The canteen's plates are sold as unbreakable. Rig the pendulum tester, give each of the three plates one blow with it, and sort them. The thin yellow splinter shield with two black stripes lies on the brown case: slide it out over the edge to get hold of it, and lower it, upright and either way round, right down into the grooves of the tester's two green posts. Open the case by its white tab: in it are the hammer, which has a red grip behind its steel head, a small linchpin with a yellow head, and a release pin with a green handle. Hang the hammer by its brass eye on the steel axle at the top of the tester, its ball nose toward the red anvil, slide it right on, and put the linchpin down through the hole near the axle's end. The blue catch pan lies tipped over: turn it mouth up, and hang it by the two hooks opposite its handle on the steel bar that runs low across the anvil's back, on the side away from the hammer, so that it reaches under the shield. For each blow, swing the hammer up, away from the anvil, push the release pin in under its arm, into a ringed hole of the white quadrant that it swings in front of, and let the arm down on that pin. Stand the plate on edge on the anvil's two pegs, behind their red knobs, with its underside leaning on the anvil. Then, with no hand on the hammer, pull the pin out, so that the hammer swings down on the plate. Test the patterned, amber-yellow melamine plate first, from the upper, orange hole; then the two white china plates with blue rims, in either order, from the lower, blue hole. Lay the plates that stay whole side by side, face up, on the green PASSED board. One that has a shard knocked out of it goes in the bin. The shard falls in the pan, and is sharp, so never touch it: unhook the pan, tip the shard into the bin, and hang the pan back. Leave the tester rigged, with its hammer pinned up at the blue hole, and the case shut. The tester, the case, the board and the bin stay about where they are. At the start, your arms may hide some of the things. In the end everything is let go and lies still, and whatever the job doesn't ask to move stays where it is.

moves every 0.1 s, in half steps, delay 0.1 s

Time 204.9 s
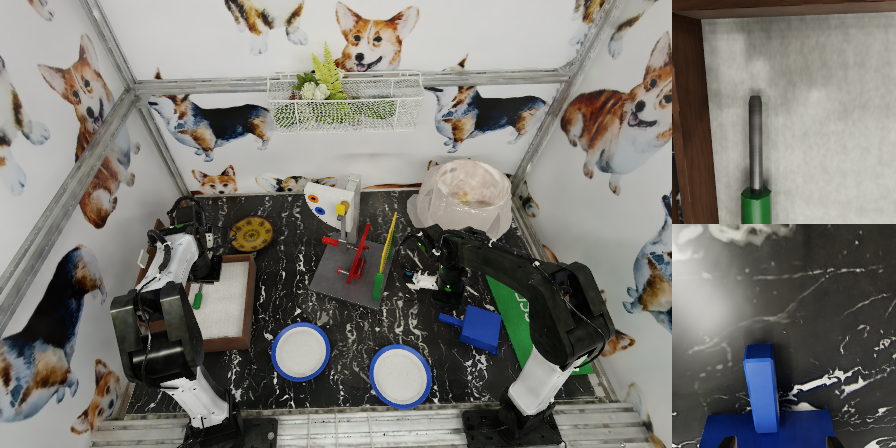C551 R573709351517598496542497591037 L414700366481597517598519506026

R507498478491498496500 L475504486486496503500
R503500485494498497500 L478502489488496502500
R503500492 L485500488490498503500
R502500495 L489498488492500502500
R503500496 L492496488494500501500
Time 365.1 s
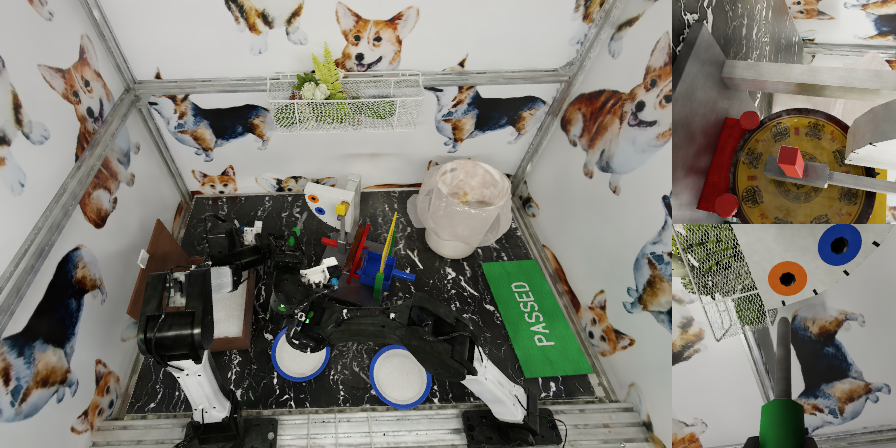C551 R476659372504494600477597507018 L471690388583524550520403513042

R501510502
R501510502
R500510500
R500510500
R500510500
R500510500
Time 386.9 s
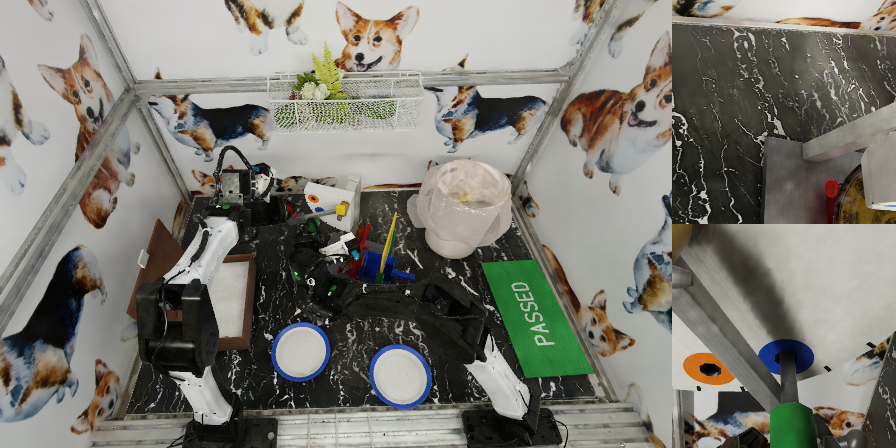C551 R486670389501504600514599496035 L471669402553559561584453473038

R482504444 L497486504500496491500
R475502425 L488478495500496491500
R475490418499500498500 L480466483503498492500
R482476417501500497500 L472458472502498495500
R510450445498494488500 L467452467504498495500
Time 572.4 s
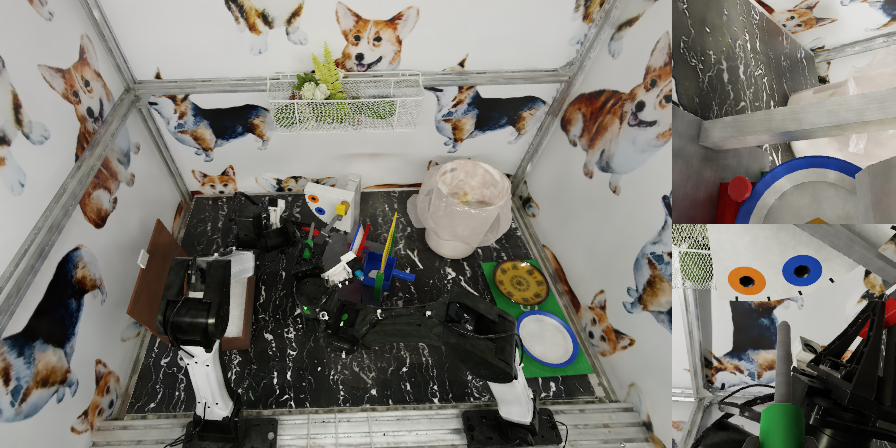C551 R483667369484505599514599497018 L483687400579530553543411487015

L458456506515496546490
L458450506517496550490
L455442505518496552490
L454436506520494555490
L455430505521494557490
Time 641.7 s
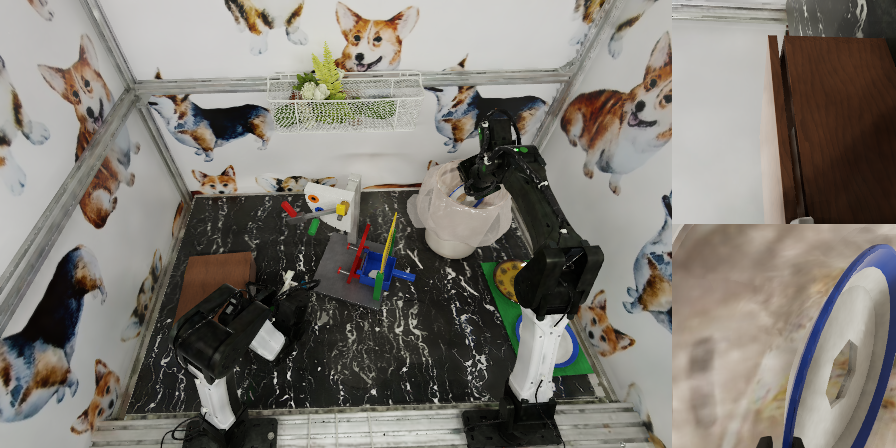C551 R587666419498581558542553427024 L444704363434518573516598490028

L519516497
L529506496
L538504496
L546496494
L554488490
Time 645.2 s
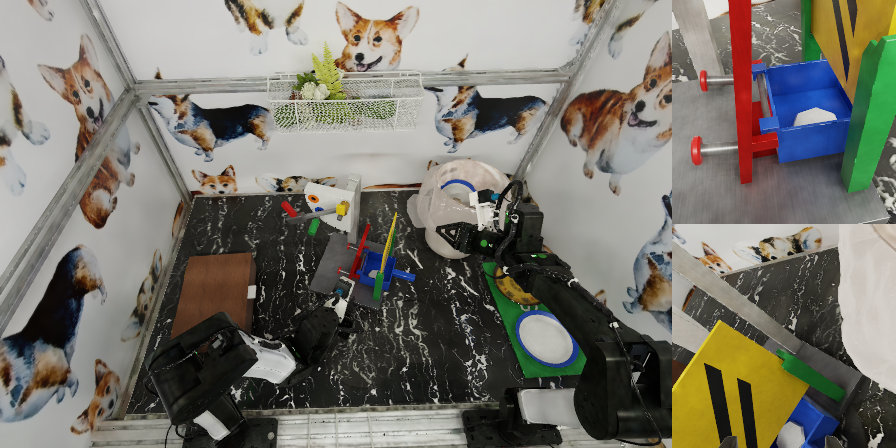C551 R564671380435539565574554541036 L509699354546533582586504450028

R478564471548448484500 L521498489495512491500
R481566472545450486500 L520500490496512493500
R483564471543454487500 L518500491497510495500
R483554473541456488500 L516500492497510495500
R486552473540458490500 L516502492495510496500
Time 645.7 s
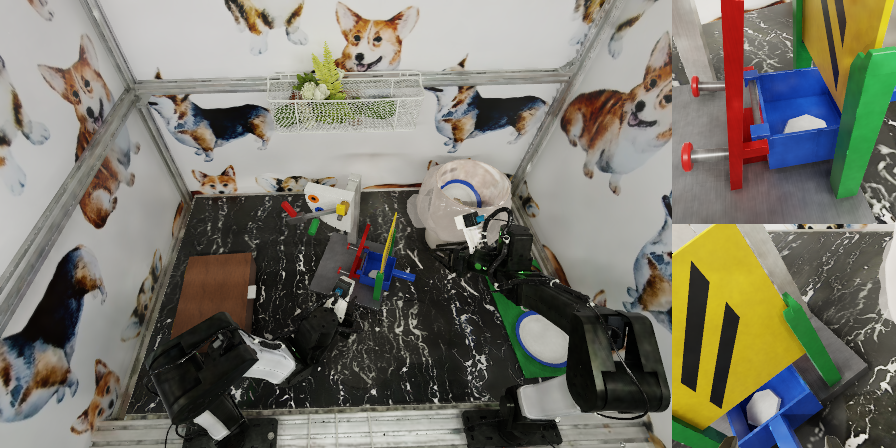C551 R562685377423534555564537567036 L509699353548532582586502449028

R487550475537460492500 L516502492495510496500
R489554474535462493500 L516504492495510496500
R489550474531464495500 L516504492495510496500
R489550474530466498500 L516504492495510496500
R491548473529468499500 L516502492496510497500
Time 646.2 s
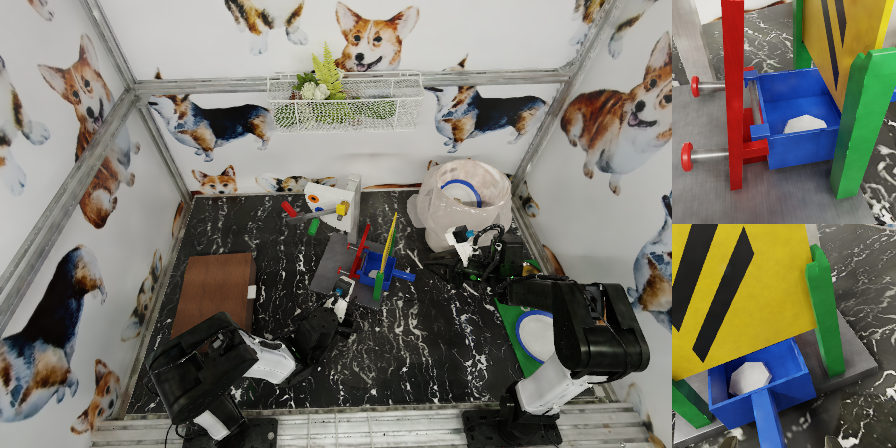C551 R560696376416530545552520583036 L509699353548532582586502449028

R491548473527468500500 L518502491496510497500
R493532474521476501500 L514502493496508497500
R494526476519478501500 L512502494498508496500
R495520478518480504500 L512502494498508496500
R495524478515480503500 L511502494498508496500
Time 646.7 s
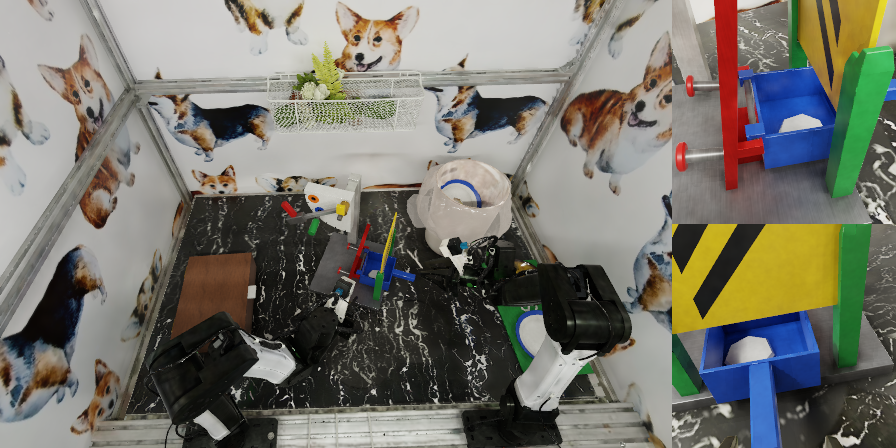C551 R559703375412528539542508590036 L510699353549532581585501448028

R498522479511482503500 L511500494496506497500
R499516480511484503500 L511500494496506497500
R498514483510484506500 L511500494497506499500
R498516483510486506500 L509500495497506499500
R498518483508486507500 L509500495497506499500
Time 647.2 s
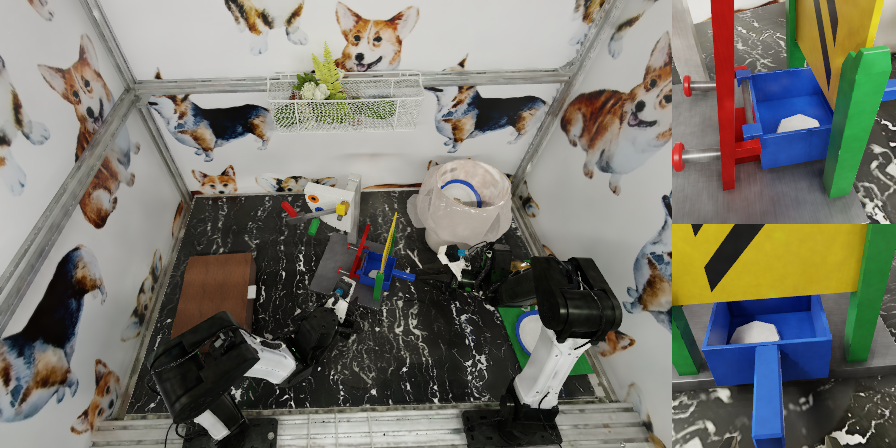C551 R558707374410527535537503593036 L510699353549532581585501448028

R498510483507488505500 L509500495497506499500
R499502485505490506500 L511500494497506499500
R500498487504490507500 L511500494497506499500
R501498484501492506500 L509500495
R501500484499492507500 L507500496
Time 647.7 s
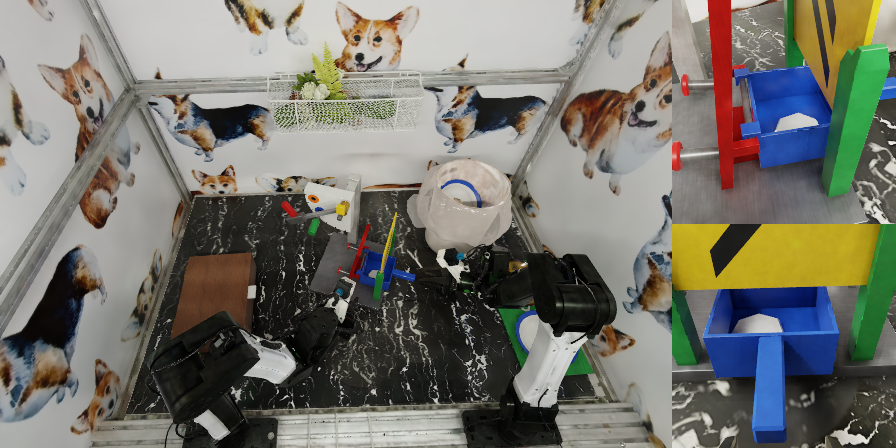C551 R558708374409525534535499594036 L510699353550532581585501447028

R500502482497492506500 L507498496
R500502482497494506500 L507498496
R501502484497494506500 L507498496
R501502481495494507500 L508498498
R501502481495494507500 L507498496
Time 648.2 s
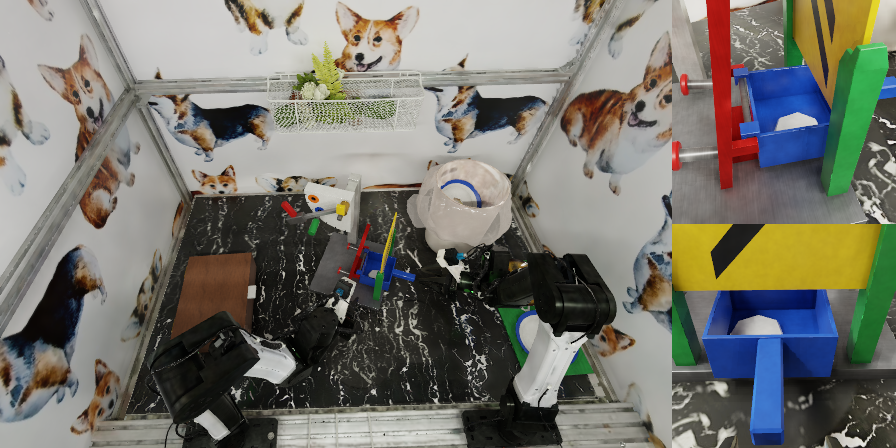C551 R558708374409525534534498594036 L510699353550533580585501447028

R501502481495494507500 L508498498
R500502482495494507500 L506496499
R500502482495494507500 L506496499
R501502484497494506500 L506496499
R501504484497494506500 L506496499
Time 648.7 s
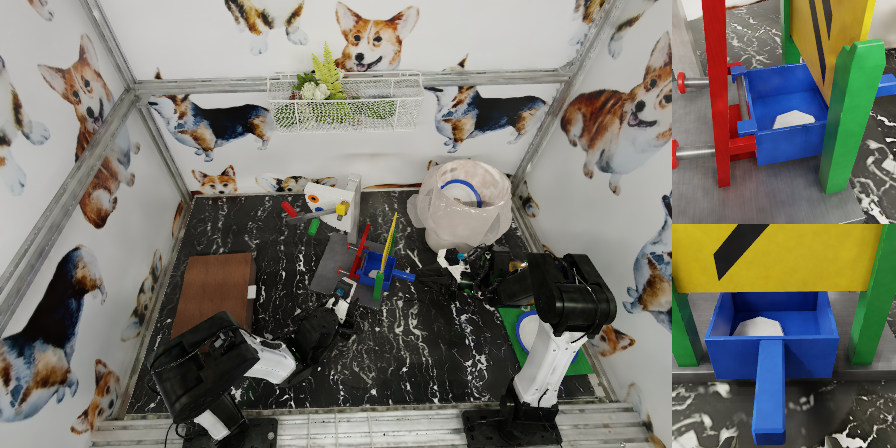C551 R558708374409525533534498594036 L511700353550533580585501447028

R501504484496496505500 L506496499
R499506485496496505500 L506496499
R499506485496496505500 L506496499
R499506485496496505500 L504496500
R499506485496496505500 L504494500
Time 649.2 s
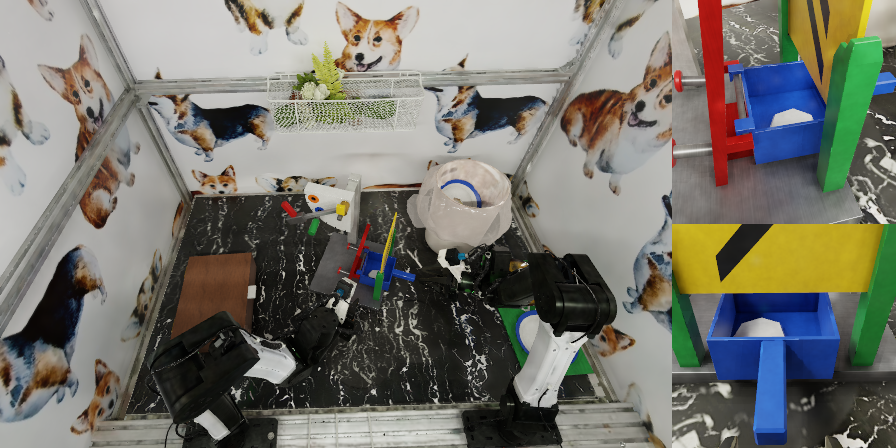C551 R558708374409524533534498594036 L511700352551534579584500446028

R499506485496496505500 L503494501
R499506485496496505500 L504494503
R500506487496496505500 L504494503
R501504488 L504494503
R501502493 L501494502
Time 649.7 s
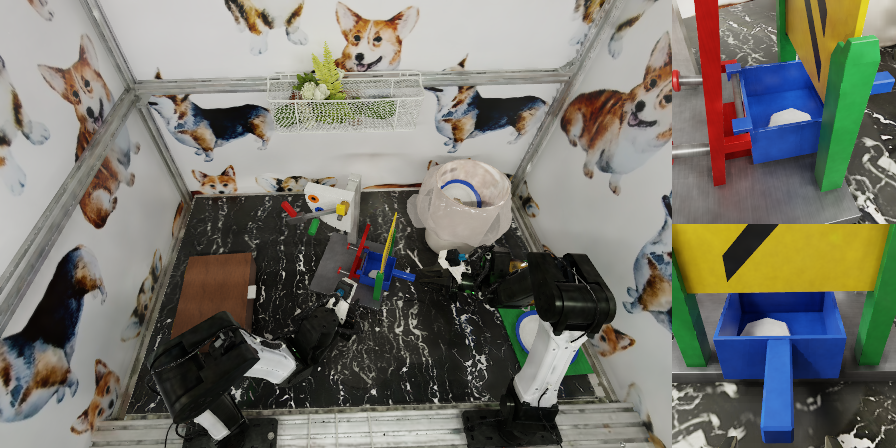C551 R558708373408523531532500595036 L511700352551534579584500446028

R499502494 L501494502
R499504494 L501494502
R499504494 L501494502
R499504494 L501494502
R500504496 L501494502
R500504496 L501494502
R500504496 L501494502
R500502496 L501494502
R500502496 L501496502
R500502496
R500502496
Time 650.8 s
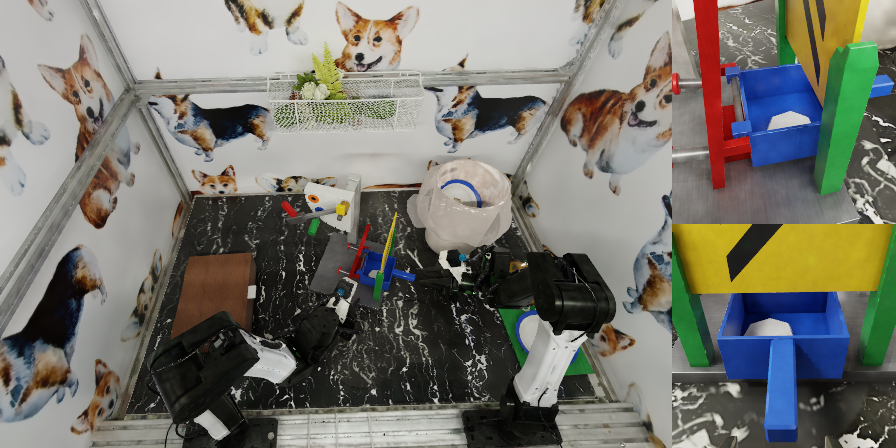C551 R558708372408523531532500595036 L511699352551533579584500446028

R488506499
R479508504
R469510509501502502500
R462510513
R459510517
R465506523504508500500
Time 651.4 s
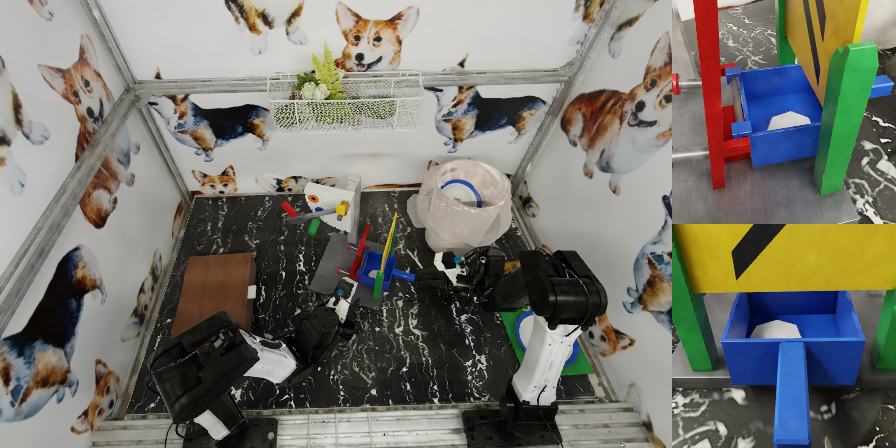C551 R554711372407521529530501595036 L511699352551533579584500446028

R474502523505508497500
R478500523504508498500
R480500522504508498500
R479502520504508498500
R482502518502508499500
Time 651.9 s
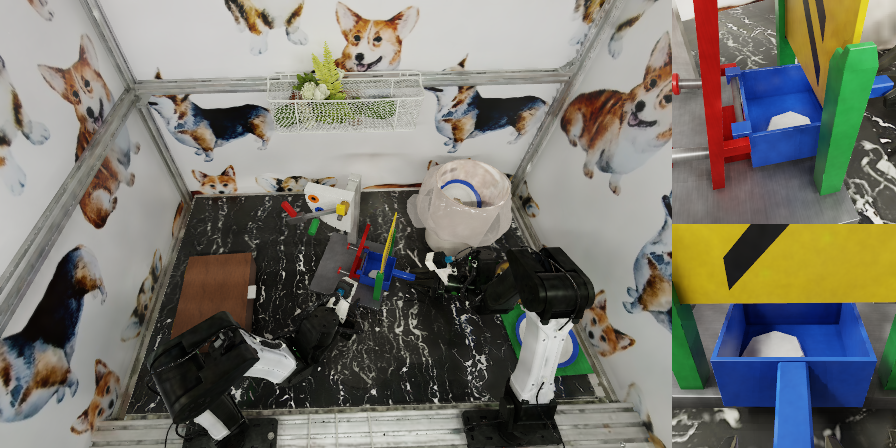C551 R549712374407521531531500595036 L511699352551533579584500446028

R485498519504506498500
R485498519504506498500
R485500519502506499500
R483500520
R488496520
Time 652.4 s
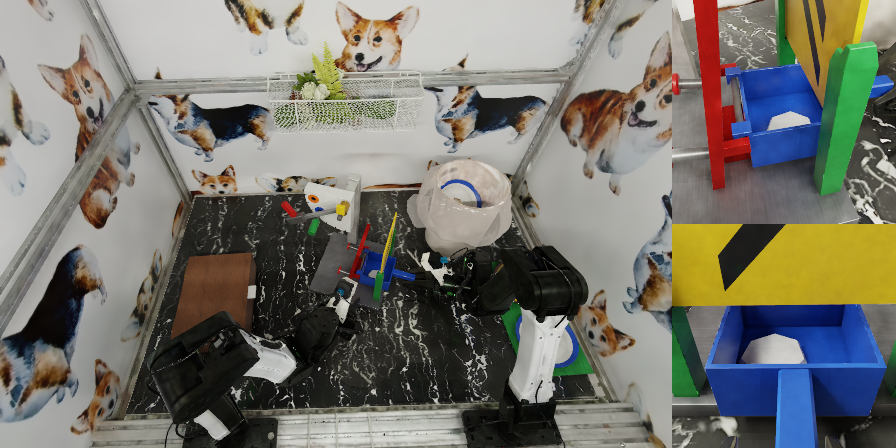C551 R547713374407521531532500595036 L511699352551533579584500446028

R490494521504506500500
R492492520504504500500
R493494517504504498500
R493494517504504498500
R492494515
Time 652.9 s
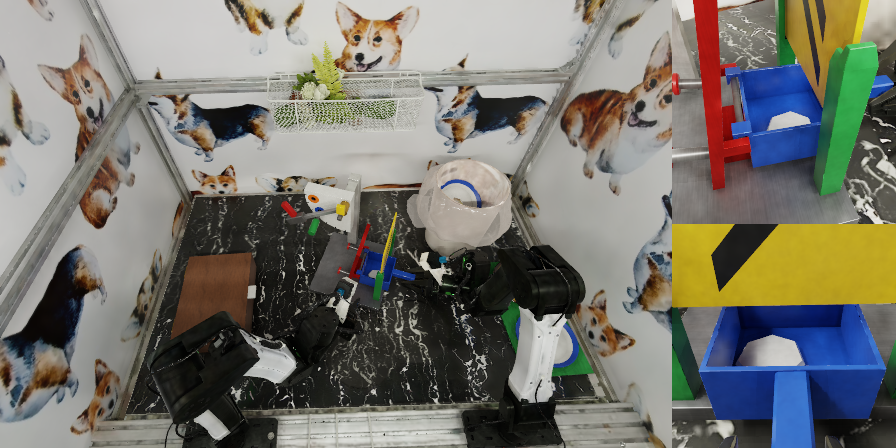C551 R547713375407521532532500595036 L511699352551533579584500446028

R492494515
R492494515
R492494515
R492494515
R495494512
R498496510
R501496506
R500496504
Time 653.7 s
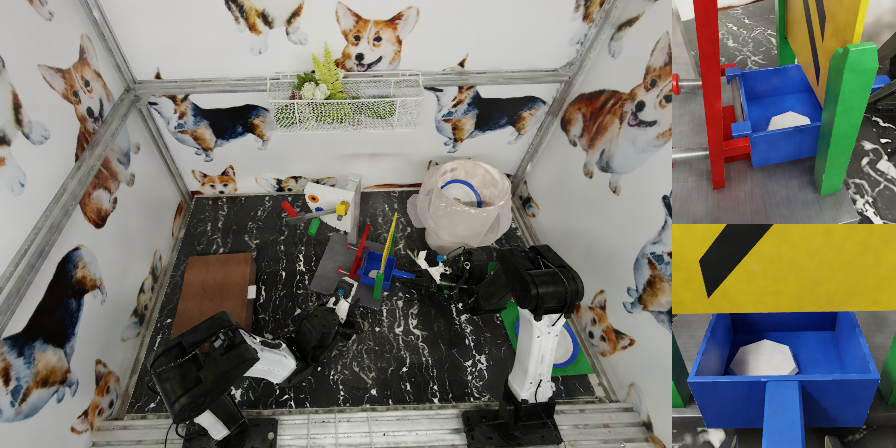C551 R546713376408521533534499594036 L511699352551533579584500446028

R500496504
R499496503
R499496503
R499496503
R499496503
R499496503
R499496503
R501496502
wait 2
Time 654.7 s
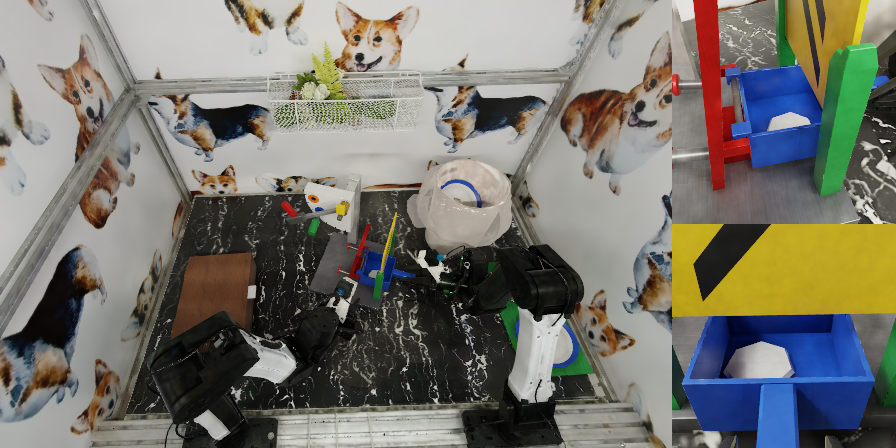C551 R546712377408521533534499594036 L511699352551533579584500446028

hold
R497496499
R497494499
R497494499500500500464
R497494499500500500464
R500496500502500499484
R500496500502502499484
R500496500502502499484
R500496500
R500494500
R498496501
R500496500
R500494500
R500494500
R500494500
R500494500
R500494500
R500494500
R499496498
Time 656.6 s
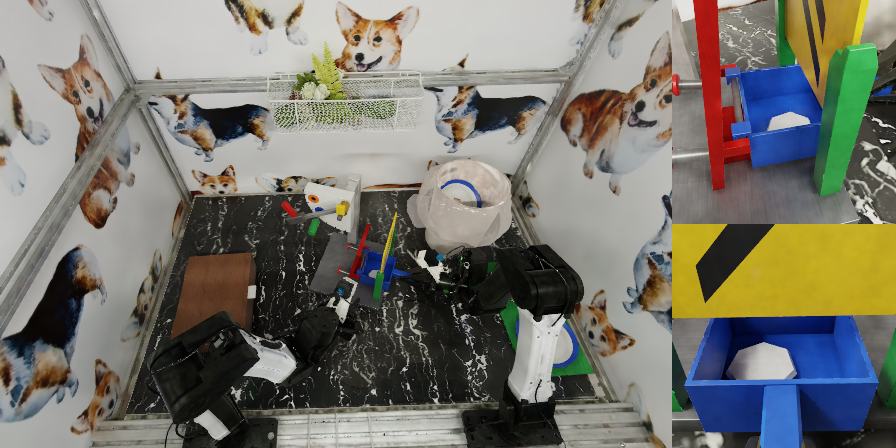C551 R546712376408521533534499594016 L511699352551533579584500446028

R500496500
R500496500
R500496500
R500492500
R499486498
R500484500
R501480502
R501478502
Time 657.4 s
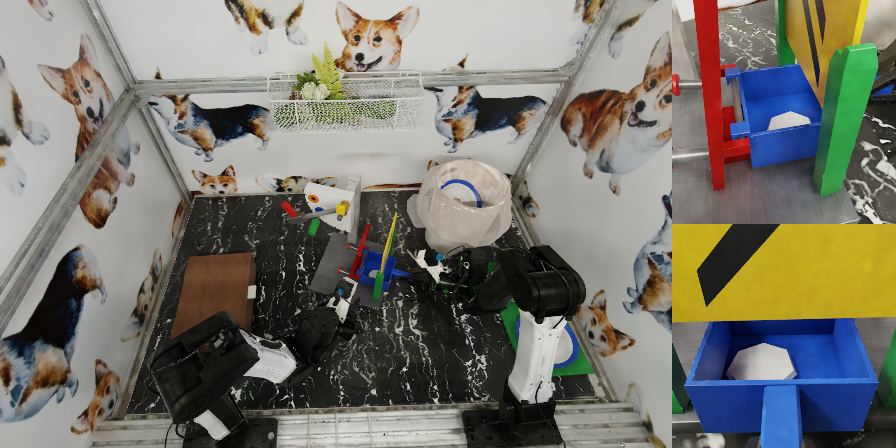C551 R546712376409522534535500594016 L511699352551533579584500446028

R501474502
R501476502504498503490
R501478502506496503490
R502480504506496503490
R502480504506496503490
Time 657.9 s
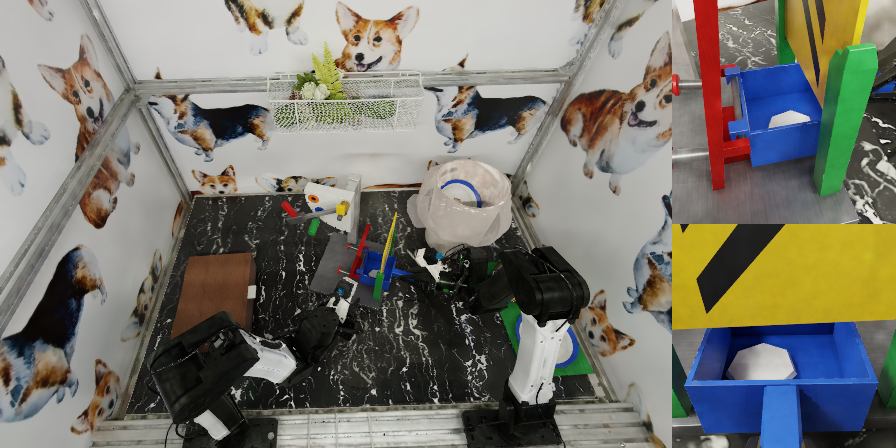C551 R546711376409524534535501594016 L511699352551533579584500446028

R502480504506496503490
R502480504509496504490
R502482504507496505490
R502482504509496504490
R502482504509496504490
R502482504509496504490
R502482504509496504490
R502482504509496504490
R499482503508496503490
R498482501506496503490
R498486501506496503490
R498488501
R498488501
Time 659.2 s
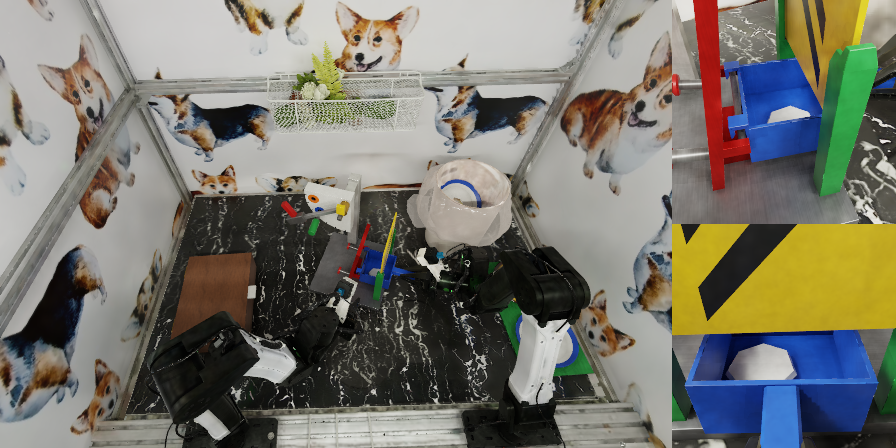C551 R546710377409522535535499594016 L511699352551533579584500446028

R499492498
R499494498
hold
hold
hold
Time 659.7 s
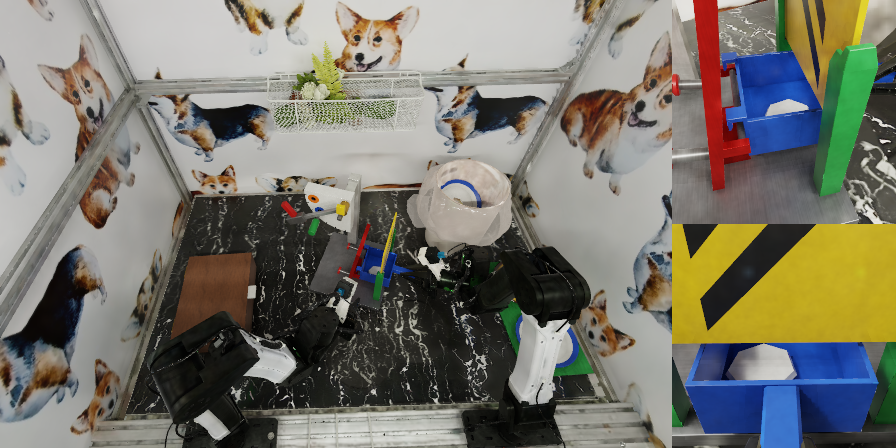C551 R546708377408520535535497594016 L511699352551533579584500446028

R506502495
R512502494494496501490
R518502491494496501490
R522506491494496501490
R524508490495496498490
R523510488495496498490
R522510486495496494490
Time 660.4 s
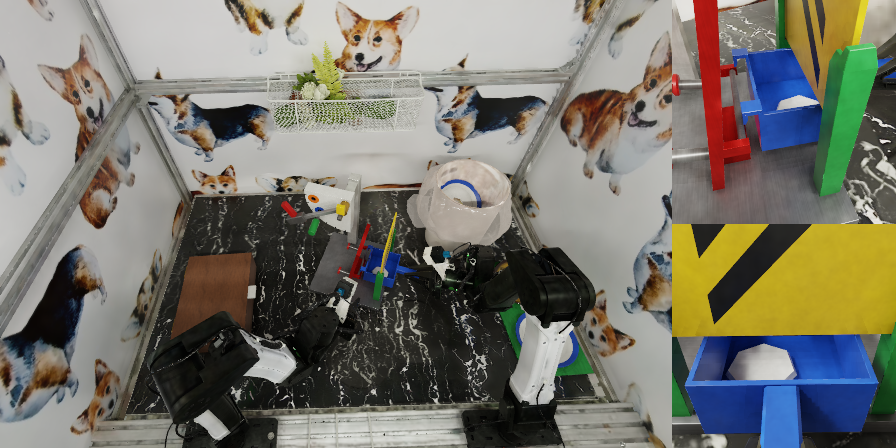C551 R549708376408520533533499594016 L511699352551533579584500446028

R522510486494498492490
R516510487495498494490
R516512487493498495490
R516516487493498495490
R517514489495498494490
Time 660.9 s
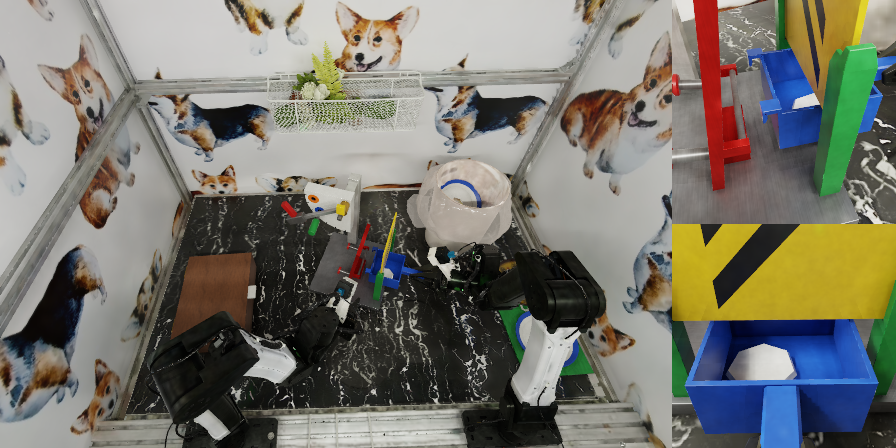C551 R552708375408523533534499594016 L511699352551533579584500446028

R517512489495498494490
R516510487494496492490
R514510488493496495490
R509508491494496497490
R505512488493496499490
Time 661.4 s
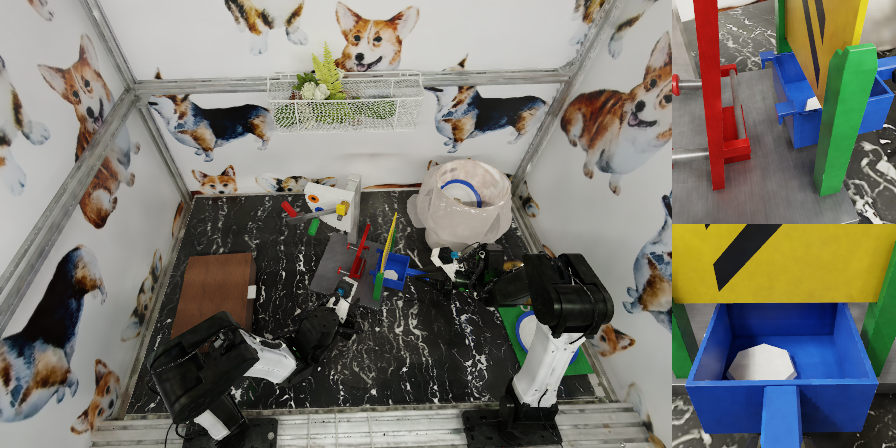C551 R555708374409527533534498594016 L511699352551533579584500446028

R502510490493498499490
R503508492496498500490
R503508492
R503508492
R503508492
R503508492
R503508492
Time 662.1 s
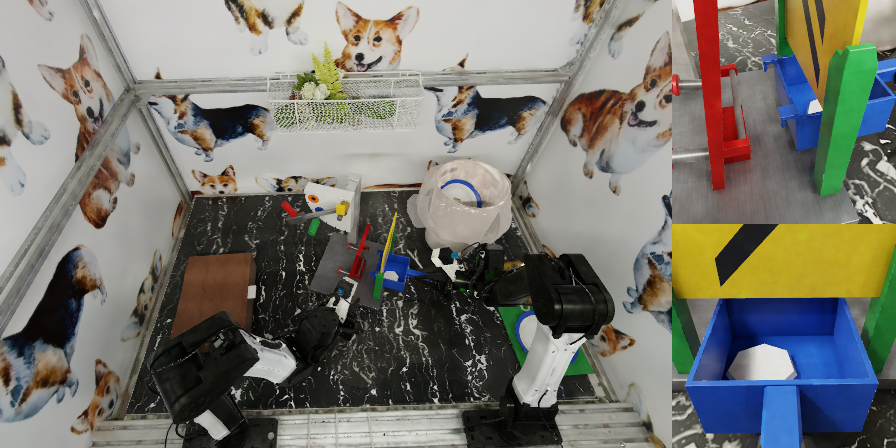C551 R555708374409527533533498594016 L511699352551533579584500446028

R501506493494498501490
R501506493494498501490
R500504496
R501502497
hold
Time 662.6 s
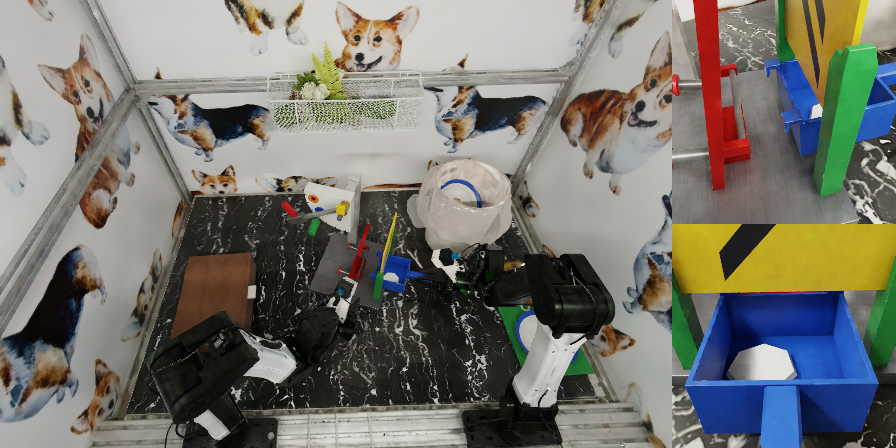C551 R555709373409528531533500594016 L511699352551533579584500446028

hold
hold
hold
hold
hold
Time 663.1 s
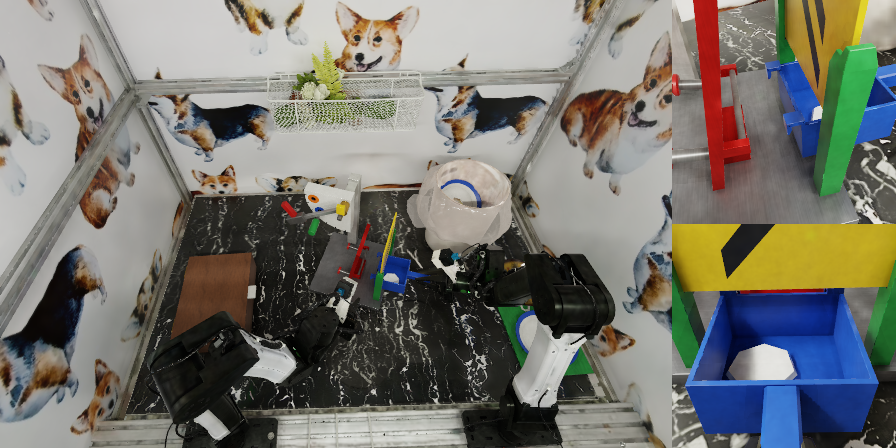C551 R555709373409528531532501595016 L511699352551533579584500446028

hold
hold
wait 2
R508502498
R517502493501500497490
R528502490
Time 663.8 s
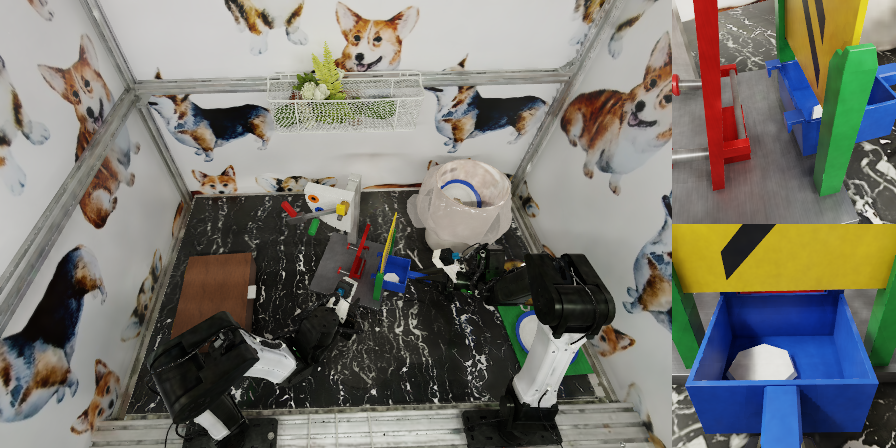C551 R557709373409528531533500595016 L511699352551533579584500446028

R533500485
R534496482
R533498481
R534498478
R536498474
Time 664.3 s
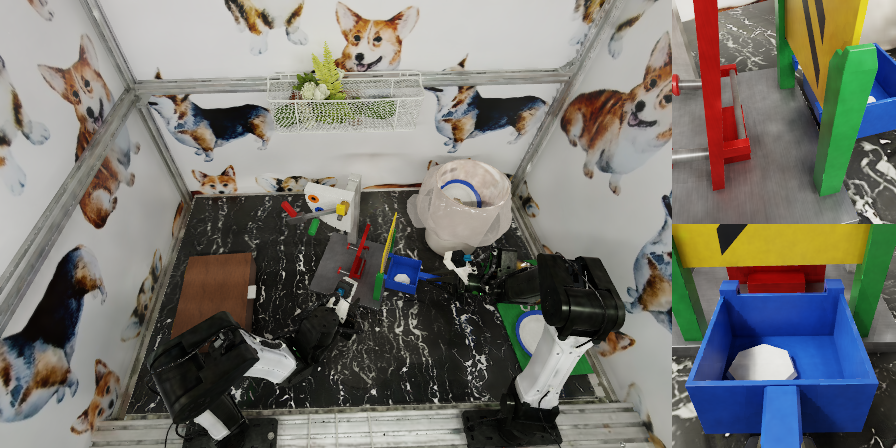C551 R565709372410529533534499594016 L511699352551533579584500446028

R538490469499496503490
R538482465500498504490
R525460462499504507490
R514442461498508510490
R504426460500512513490
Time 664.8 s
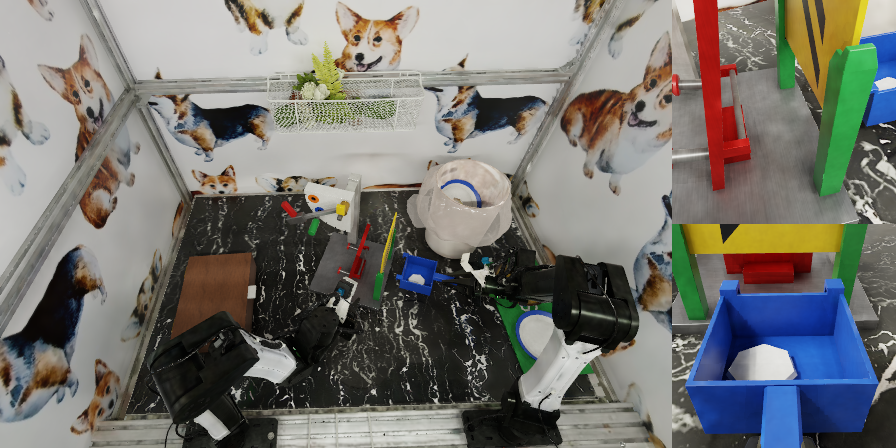C551 R573704369412528538538495593016 L511699352551533579584500446028

R502424461495514516490
R505422466493516517490
R506416472493518517490
R507410474493518517490
R505406475490518516490
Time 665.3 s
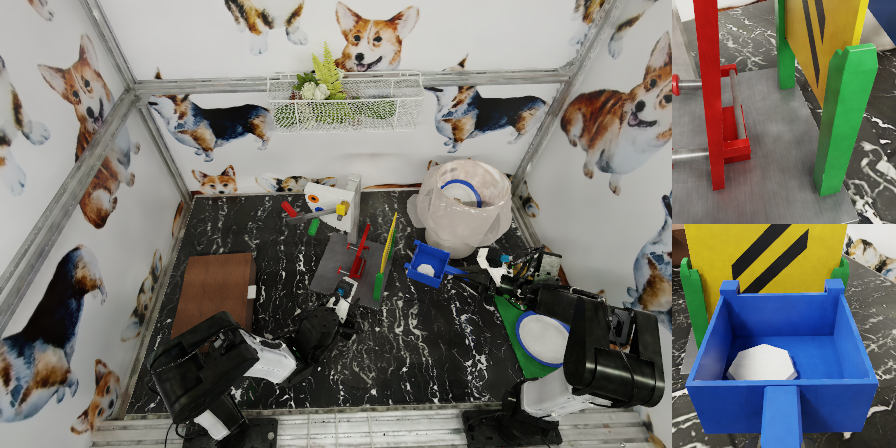C551 R575685363415521548548492588016 L511699352551533579584500446028

R508406480490518516490
R509408482489518517490
R511412487486518516490
R513410495485516515490
R518402504489516513490
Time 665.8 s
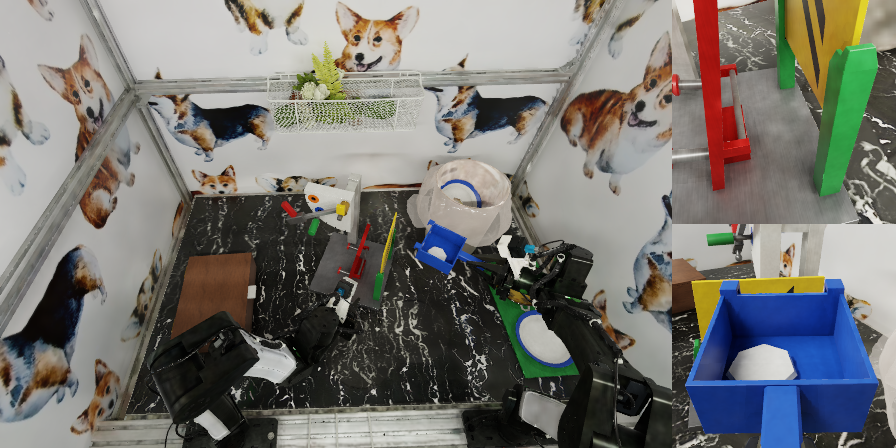C551 R577664359419514557556492582016 L511699352551533579584500446028

R520402508488518511490
R525410518488518511490
R531416529488516511490
R543442552487516509490
R549466569487514509490
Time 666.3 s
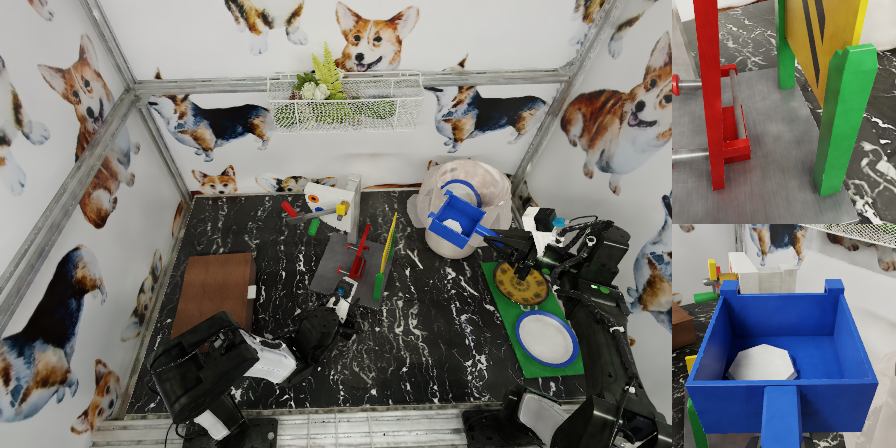C551 R581642362423510563562493578016 L511699352551533579584500446028

R539492558486510507490
R539506563489508506490
R540506569495506503490
R535504558498506501490
R539508566
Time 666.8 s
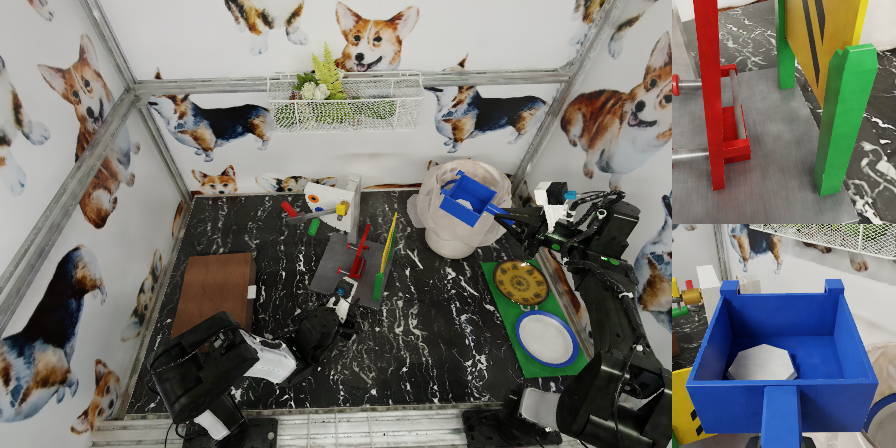C551 R589642374424511564564500577016 L511699352551533579584500446028

R540504569
R536498560
R540504565
R539506566502502499490
R533502559
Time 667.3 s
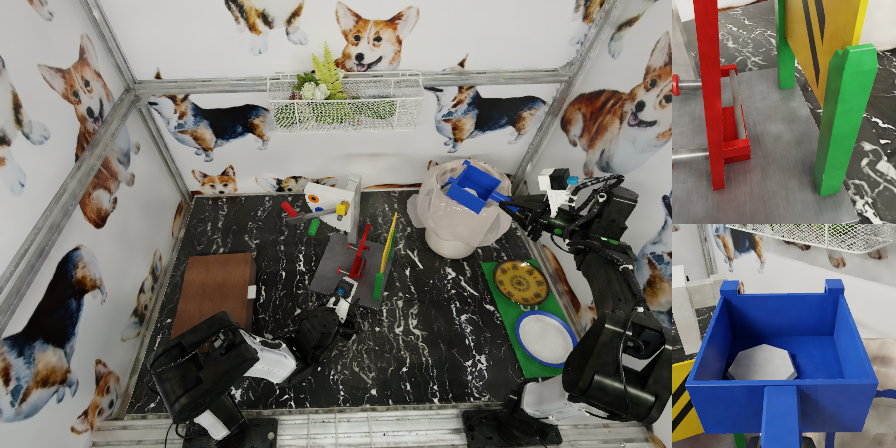C551 R595643385424511564564501577016 L511699352551533579584500446028

R535506558
R530508550
R529504551505502497490
R527508547
R520508535
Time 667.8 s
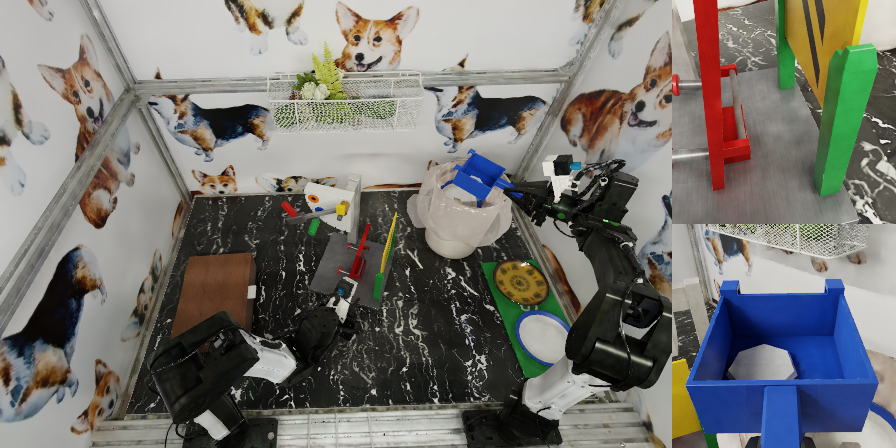C551 R600644393423510563564501577016 L511699352551533579584500446028

R518506531
R517504527
R517506529
R517508529
R518510531
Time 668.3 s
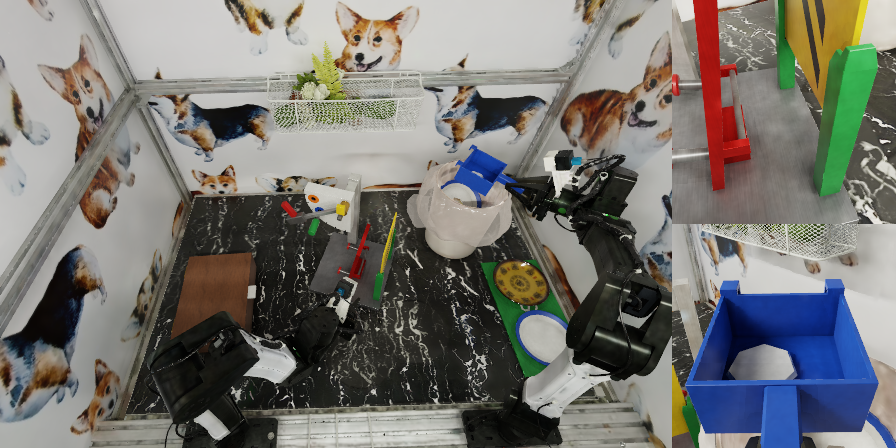C551 R602644397423510563563501577016 L511699352551533579584500446028

R517510529
R516510526
R513510520
R511510517
R510508515
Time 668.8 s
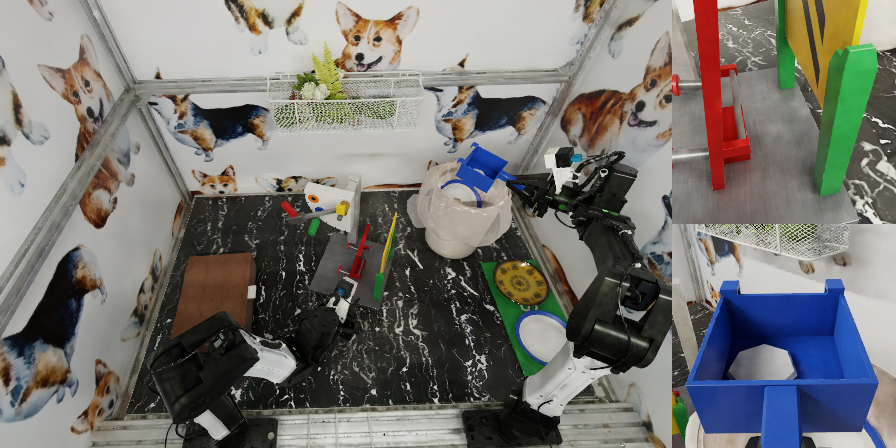C551 R603644399423510563564500577016 L511699352551533579584500446028

R510510515
R510510515
R510510515
R510510515
R509510513
R509512513
R509512513
R509512513
R509512513
R509512513
R511512517505504493490
R511512517511504487490
R514508518523506479490
R514506518530506471490
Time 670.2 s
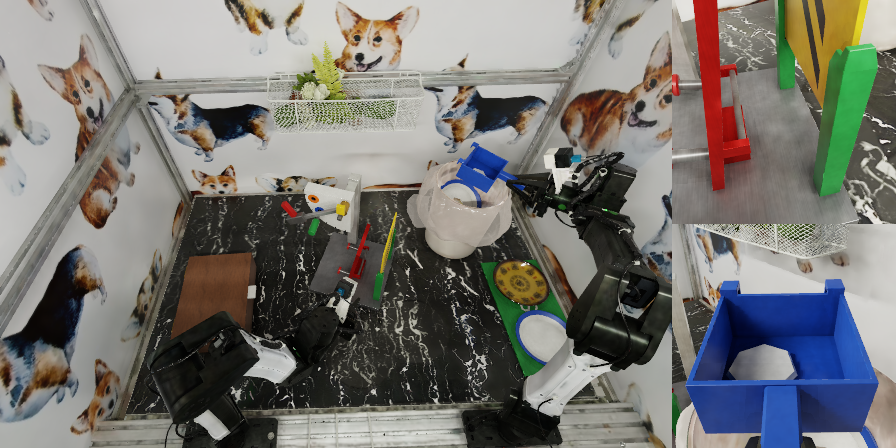C551 R604645400423510563563495578016 L511699352551533579584500446028

R517506520536508465490
R518510522538508465490
R519510524540510464490
R519512524541510463490
R518512522541510463490
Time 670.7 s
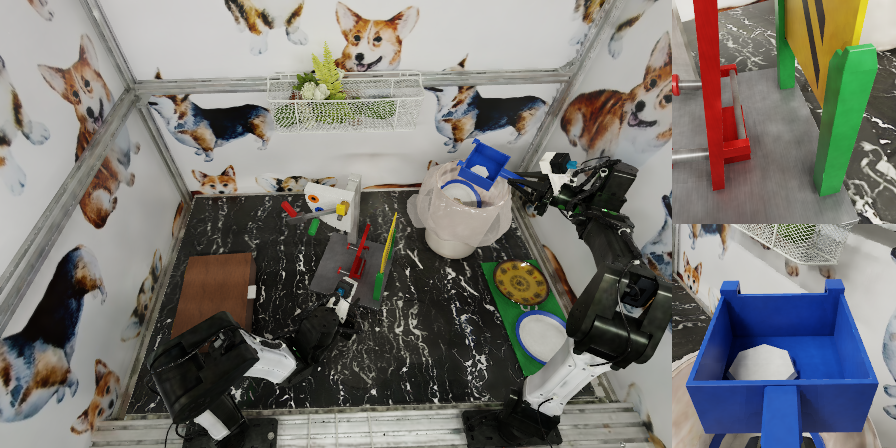C551 R605644402426509566560464572016 L511699352551533579584500446028

R517516520539508462490
R519514519537508463490
R519512519537508463490
R519506519537510463490
R517502520539510462490
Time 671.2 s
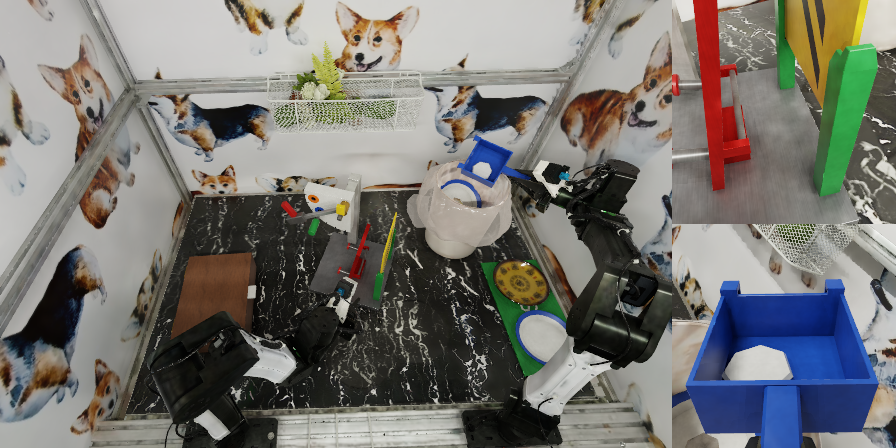C551 R607643404428508569549436559016 L511699352551533579584500446028

R517500520539508462490
R517500520539508462490
R516498519540508464490
R515494517542508464490
R515492515542508464490
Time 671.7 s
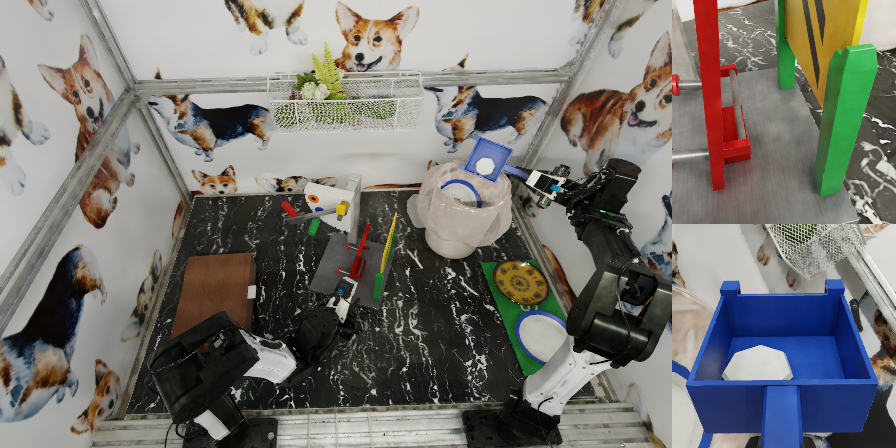C551 R608641405430507571533415541016 L511699352551533579584500446028

R513494511543508466490
R512498510542508467490
R511500508542508469490
R509498509542508469490
R509498509542508469490
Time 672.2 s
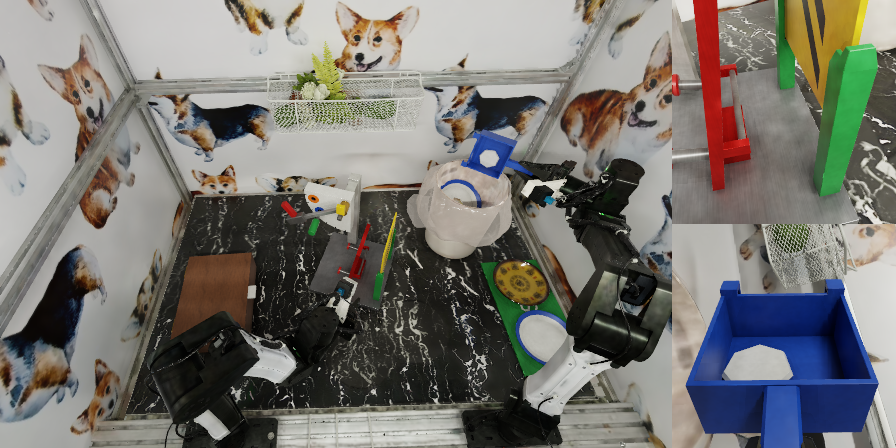C551 R608638406430501571514402515016 L511699352551533579584500446028

R508500507541508470490
R505504506539508471490
R505510504537506472490
R502512504535504473490
R499514503535504475490
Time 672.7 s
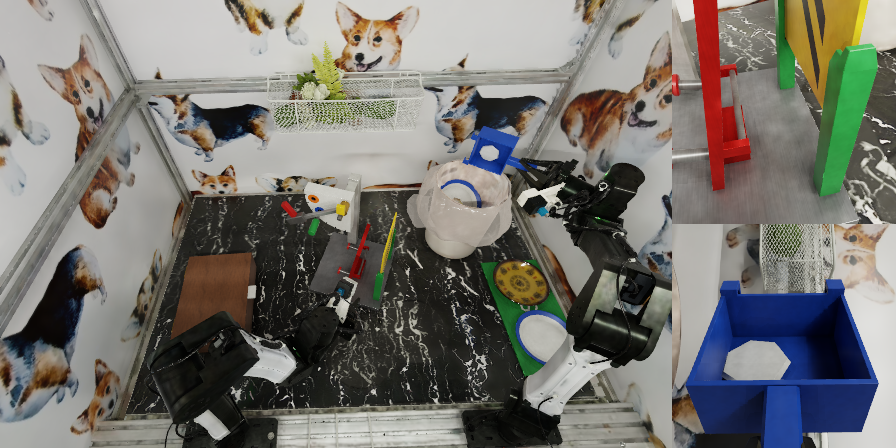C551 R608636405429496571495401490016 L511699352551533579584500446028

R498514501535504475490
R497514499535502475490
R496512500535502475490
R496514500535502475490
R496516502532502479490
